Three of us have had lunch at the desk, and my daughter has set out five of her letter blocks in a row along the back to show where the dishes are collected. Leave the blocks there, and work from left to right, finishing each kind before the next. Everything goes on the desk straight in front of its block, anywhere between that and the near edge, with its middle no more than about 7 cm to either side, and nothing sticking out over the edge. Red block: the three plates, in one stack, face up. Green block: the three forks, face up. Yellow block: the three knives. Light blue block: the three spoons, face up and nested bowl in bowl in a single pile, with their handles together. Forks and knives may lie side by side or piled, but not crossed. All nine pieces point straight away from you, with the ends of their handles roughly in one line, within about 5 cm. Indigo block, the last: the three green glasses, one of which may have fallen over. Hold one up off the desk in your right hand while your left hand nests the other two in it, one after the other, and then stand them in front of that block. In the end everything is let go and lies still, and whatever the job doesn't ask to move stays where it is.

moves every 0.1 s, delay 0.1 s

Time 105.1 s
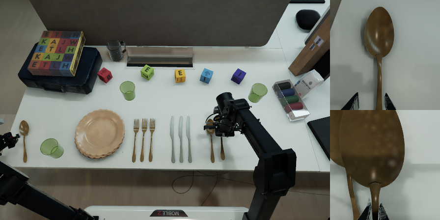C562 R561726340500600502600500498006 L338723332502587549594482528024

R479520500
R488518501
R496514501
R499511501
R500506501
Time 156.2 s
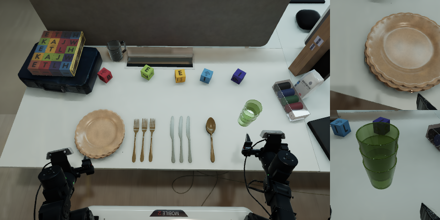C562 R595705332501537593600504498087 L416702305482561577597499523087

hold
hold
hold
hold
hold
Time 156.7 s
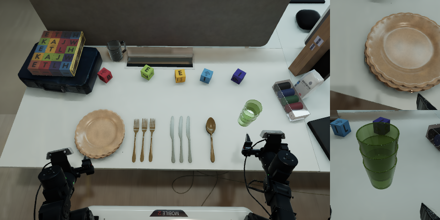C562 R595705332500537593600504498087 L416702305482561577597499523087

hold
hold
hold
hold
hold
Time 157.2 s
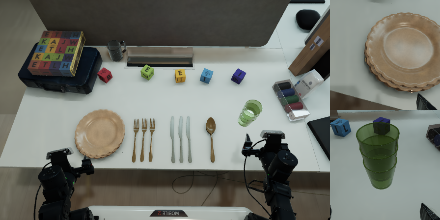C562 R595705332500537593600504498087 L416702305482561577597499523087

done
